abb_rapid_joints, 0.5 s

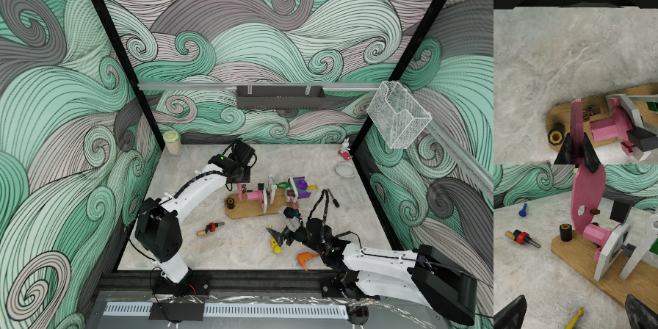R joints 51 65 12 34 1 0, 211 -45 120, 60 73 -32, 77 -64 1, 95. L joints -34 96 86 -50 -14 -28, 371 104 197, 54 -6 -84, -5 -100 4, 12. Camera -132 66 861, 65 1 -76, 1 -100 0
T_ROB_R: MoveAbsJ [50.6,65.4,12.5,33.8,0.9,0.3], vmax, fine, tool0;
T_ROB_R: g_MoveTo 94.6;
T_ROB_L: MoveAbsJ [-34.0,96.3,86.3,-49.9,-14.4,-27.8], vmax, fine, tool0;
T_ROB_L: g_MoveTo 11.8;

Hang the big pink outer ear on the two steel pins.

T_ROB_R: MoveAbsJ [51.0,65.0,11.0,36.8,2.9,0.8], vmax, fine, tool0;
T_ROB_R: g_MoveTo 95.6;
T_ROB_L: MoveAbsJ [-35.1,99.1,86.3,-50.9,-15.5,-28.6], vmax, fine, tool0;
T_ROB_L: g_MoveTo 0.0;
